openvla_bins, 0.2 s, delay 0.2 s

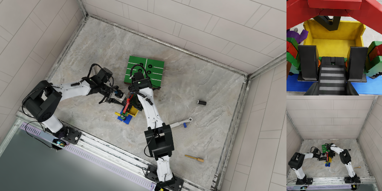R -23 71 949, -13 47 88, -89 -45 11, 3. L -111 35 973, 76 50 41, -43 86 -25, 36. Camera 1012, 0 -26 -97

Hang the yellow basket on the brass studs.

128 128 128 128 128 128 43 128 128 128 128 128 129 141
